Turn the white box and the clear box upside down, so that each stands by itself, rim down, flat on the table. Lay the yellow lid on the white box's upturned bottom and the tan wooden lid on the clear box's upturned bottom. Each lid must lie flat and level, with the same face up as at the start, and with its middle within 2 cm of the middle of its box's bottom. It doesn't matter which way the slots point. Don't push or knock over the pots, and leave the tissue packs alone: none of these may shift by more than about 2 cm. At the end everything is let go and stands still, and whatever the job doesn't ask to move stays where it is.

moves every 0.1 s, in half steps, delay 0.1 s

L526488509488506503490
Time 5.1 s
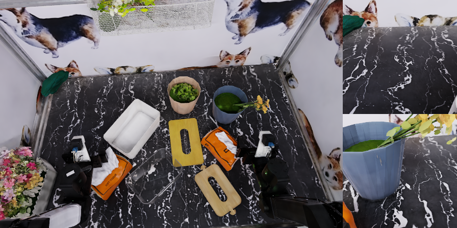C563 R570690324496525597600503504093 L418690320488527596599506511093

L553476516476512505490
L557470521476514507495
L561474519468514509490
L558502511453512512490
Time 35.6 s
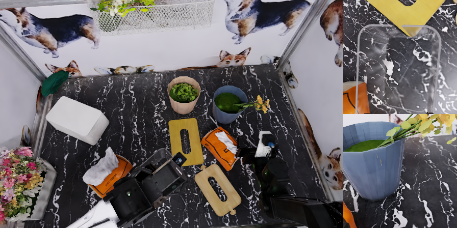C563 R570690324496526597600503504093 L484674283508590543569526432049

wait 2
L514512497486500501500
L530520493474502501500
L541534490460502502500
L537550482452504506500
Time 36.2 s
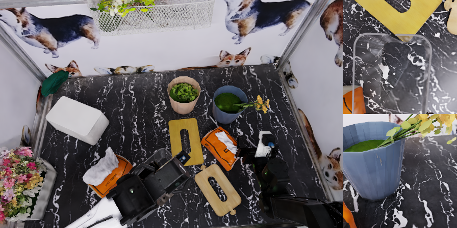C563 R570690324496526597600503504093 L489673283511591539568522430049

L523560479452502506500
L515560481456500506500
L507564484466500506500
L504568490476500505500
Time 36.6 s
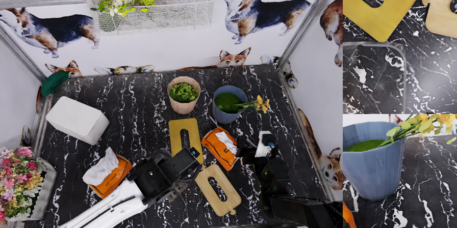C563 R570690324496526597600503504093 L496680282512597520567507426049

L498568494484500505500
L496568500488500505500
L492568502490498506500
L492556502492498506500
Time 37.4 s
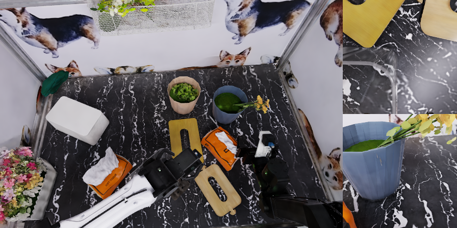C563 R570690324496526597600503504093 L498688282513598517567504425049

L486552497492498510500
L486552497492498508500
L484546497492498508500
L484540495492498508488
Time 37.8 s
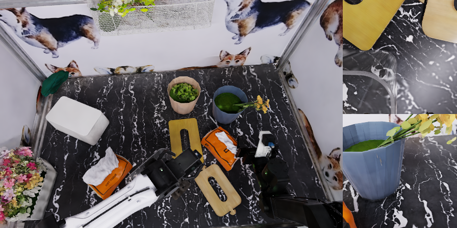C563 R570690324496526597600503504093 L498691283513598517567504426049

L484534497492498508488
L482534495492498510493
L480534495492498510500
L480534493492498510500
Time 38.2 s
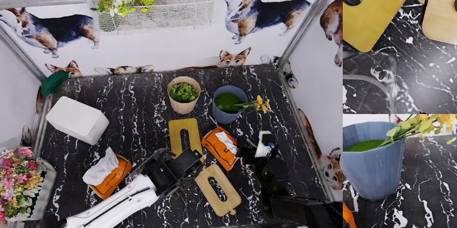C563 R570690324496526597600503504093 L498692283513598517567504426038

L482530493492498508500
L488518495494500506462
L496506498496500502462
L498500498498500500484
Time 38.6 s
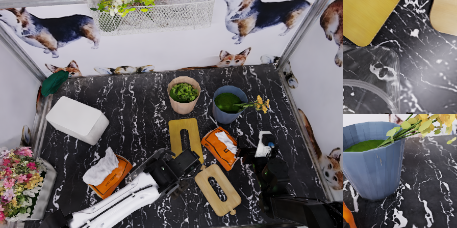C563 R570690324496526597600503504093 L496696283509599514567504426002

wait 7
L500486498
L500472498
L507442522514494497498
L514412547526486493498
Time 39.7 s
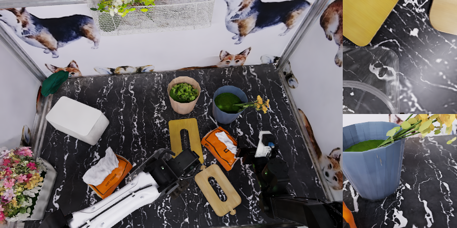C563 R570690324496526597600503504093 L496695282509599512567503426002

L521390571541480488498
L520378585551474486498
L510380591555472486498
L504380594557470487498
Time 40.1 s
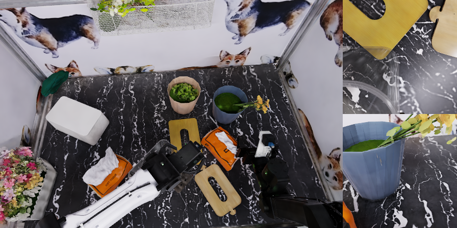C563 R570690324496526597600503504093 L500685289512596524572509431002

L493390602561470485498
L485396609563468481498
L475404617565468479498
L469412619567468479498
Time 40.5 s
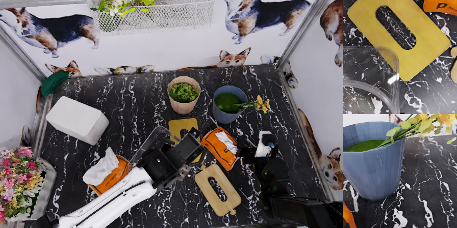C563 R570690324496526597600503504093 L499677301511589544580518443002

L478426589555476484498
L480424589555476482498
L482416595559476481498
L484418581553480482498
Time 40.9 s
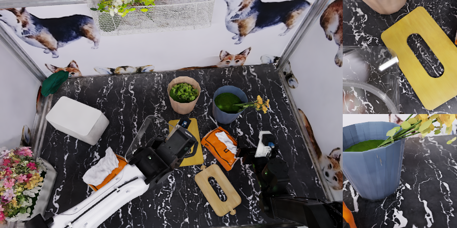C563 R570690324496526597600503504093 L495676312509580559586523455002

L478410591557478483498
L478404595561476483498
L480410579553480484498
L474412587557476483498
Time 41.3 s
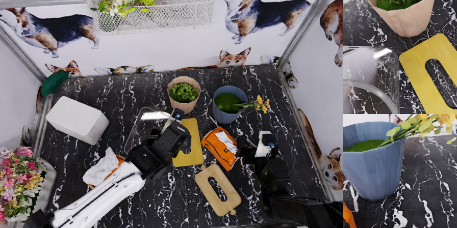C563 R570690324496526597600503504093 L491674323507569572591525466002

L472416593561476483498
L478424579553478486498
L474432585555476486498
L472440593557476485498
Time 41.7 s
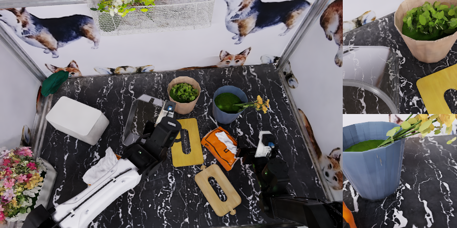C563 R570690324496526597600503504093 L487671333504557582594525478002

L474448581551478486498
L466450587553476486498
L466442589557474485498
L473436577555478482498
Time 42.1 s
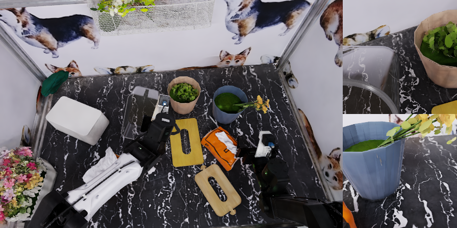C563 R570690324496526597600503504093 L483673345498543590596525490002

L466438581555476482498
L462436582559474483498
L467434573555478482498
L465430576557476483498
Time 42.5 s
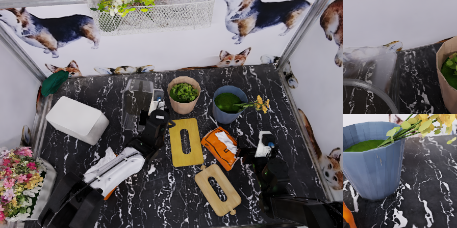C563 R570690324496526597600503504093 L478677355492531595597523501002

L464416582561476479498
L473404575561478479498
L465416572561476481498
L461422572561476481498
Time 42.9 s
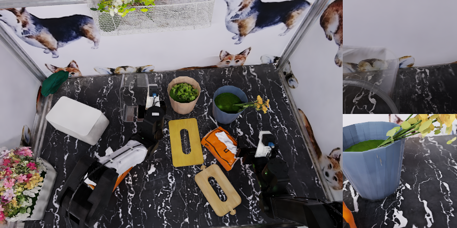C563 R570690324496526597600503504093 L474680366485517597598518512002

L469418559555480480498
L470432547551482482498
L474438533547484484498
L485444525541488486498
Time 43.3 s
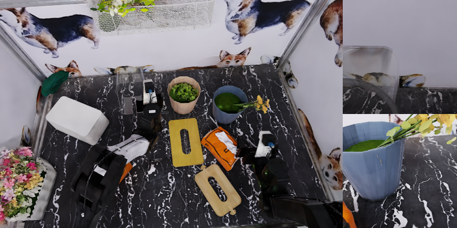C563 R570690324496526597600503504093 L469680376478503597597512522002

L487456511533490489498
L490458504526492491498
L492464502524494491498
L494470502522494493498
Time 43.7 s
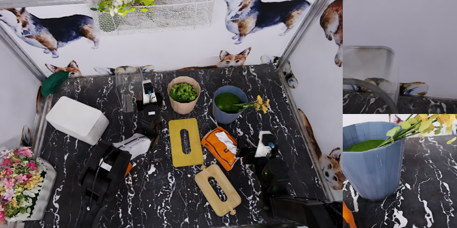C563 R570690324496526597600503504093 L468682378475497597596508525002

L494474502518496493498
L494480502516496495498
L496484502514496497498
L496490502514496497498
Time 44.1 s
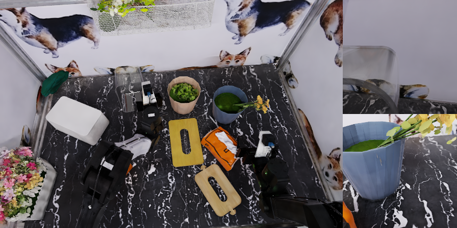C563 R570690324496526597600503504093 L468682378474494596596505526002

L496492502512496497498
L496490502510496498498
L496490502508496498498
L496490502506496498498
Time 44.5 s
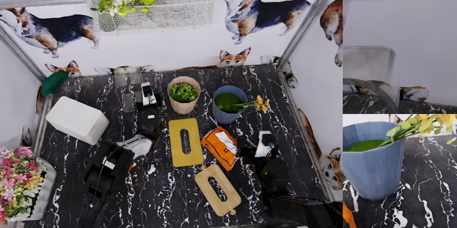C563 R570690324496526597600503504093 L468683378473491596596503527002

L496490502506496498498
L496488502506496498498
L496488502506496498498
L498488502
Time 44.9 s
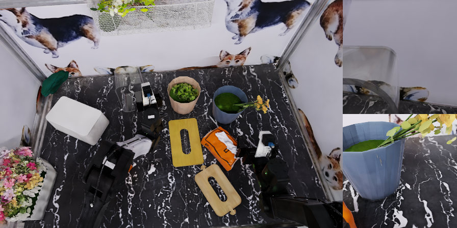C563 R570690324496526597600503504093 L468683378473491596596503528002

L498488500
L498488500
L500488500
L500488500
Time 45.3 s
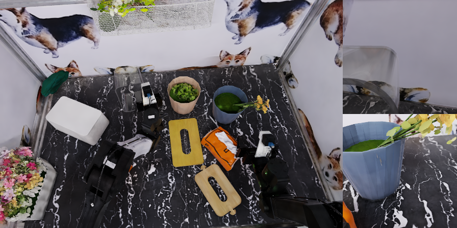C563 R570690324496526597600503504093 L467683378472490595596503529002

L500488500
L502490500
L500490500
L502492498488502493517
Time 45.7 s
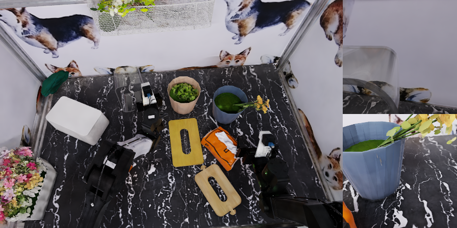C563 R570690324496526597600503504093 L467683378471490595596503529002

L502496496472502489517
L502500494459502486513
L502500490449500484500
L501514486443500483500
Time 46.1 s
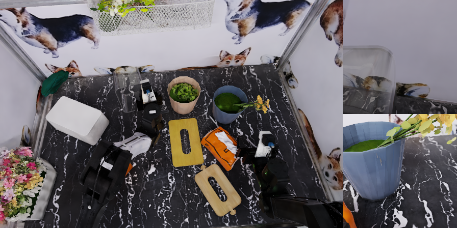C563 R570690324496526597600503504093 L467681379472500596596502528018

L501534484437500483500
L501546482435502485500
L499548476433502485500
L495544472433500485500
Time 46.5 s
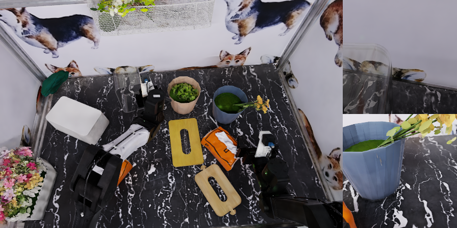C563 R570690324496526597600503504093 L469681380473523593596501528018

L494538466431500483500
L494538462431500483500
L494546458431500485500
L492558456434498489500
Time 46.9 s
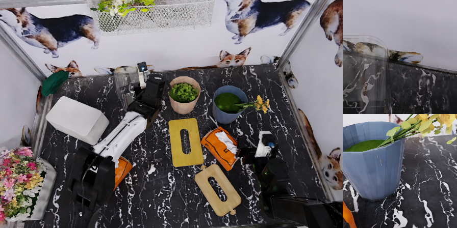C563 R570690324496526597600503504093 L470678380478546586597497526018

L488576451436498495500
L486578449446498500500
L486564451456496502500
L486552457468496503500
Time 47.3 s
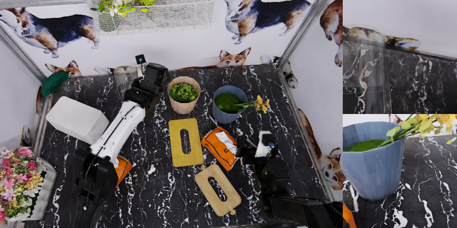C563 R570690324496526597600503504093 L470679378482563575597497525018

L485542467476494503500
L485540471480494503500
L485536475482494503500
L487534477484494503500
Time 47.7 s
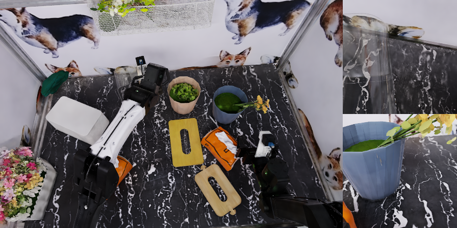C563 R570690324496526597600503504093 L470680377482566573597499525018

L487534479486494503500
L489532481488496503500
L491524488490498502500
L492518492494498502500
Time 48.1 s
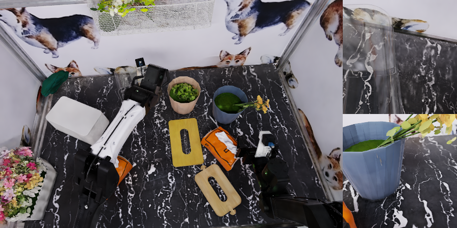C563 R570690324496526597600503504093 L469682375481569570596500527018

L494516494
L498512496
L498508496
hold
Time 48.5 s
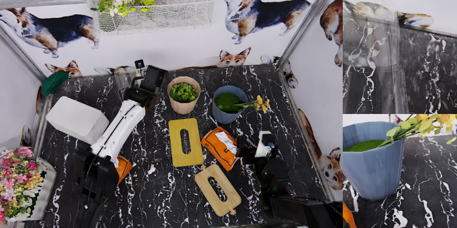C563 R570690324496526597600503504093 L469684374480570568596501528018

hold
L502492502
L502490504
L502490504
L502490504
L502490504
L502490502
L502490504
L502490504502500500481
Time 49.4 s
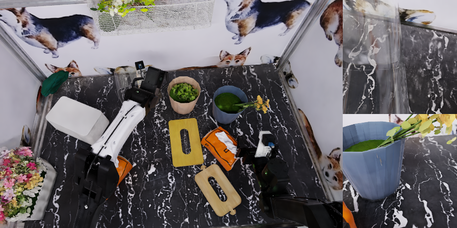C563 R570690324496526597600503504093 L468685374479571567596502528018

L502490502502500500481
L500494502502500500494
hold
L502496502
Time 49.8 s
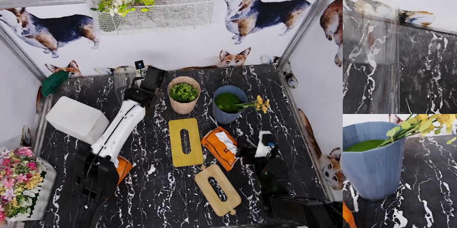C563 R570690324496526597600503504093 L468684374479571567596502528002

L502496502
L505494486518500503498
L509492470534500508498
L512490453544500512498
L516490453549500514498
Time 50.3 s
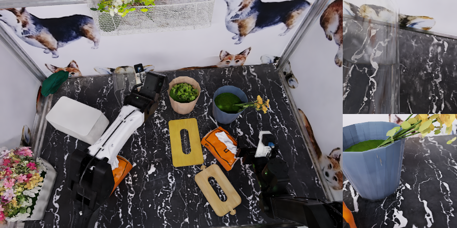C563 R570690324496526597600503504093 L468684371478564574596500529002

L520494455553502514498
L520496455553502514498
L518500457553502514498
L518502457553502514498
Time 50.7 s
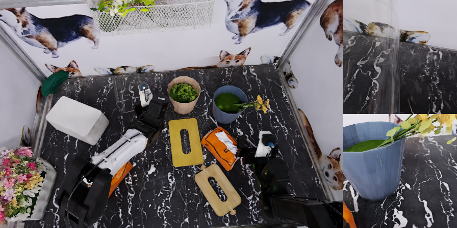C563 R570690324496526597600503504093 L470685363474541587596500529002

L516504459551502514498
L514504463545502514498
L511504468540502512498
L509498478528502507498
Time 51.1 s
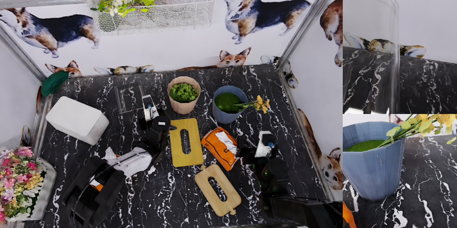C563 R570690324496526597600503504093 L472687357472517594596499528002

L507498482524502507498
L507498484520502507498
L509498480522502507498
L511498478522504507498
